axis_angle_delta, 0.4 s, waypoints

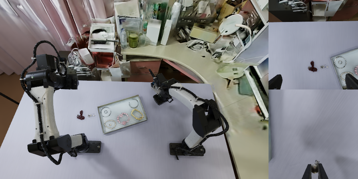R 286 -155 83, 7 5 -100, 53 -85 0, 11. L 276 361 313, 47 2 -88, 1 -100 -2, 94. Camera -107 14 967, 48 0 -88, 3 -100 1

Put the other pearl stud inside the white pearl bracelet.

right position: -6.9 15.7 0.4; rotation: 0.08 -0.07 0.99 23.2; gripper: 0.0
left position: 0.0 0.0 0.0; rotation: -0.11 -0.44 -0.89 0.1; gripper: 9.4
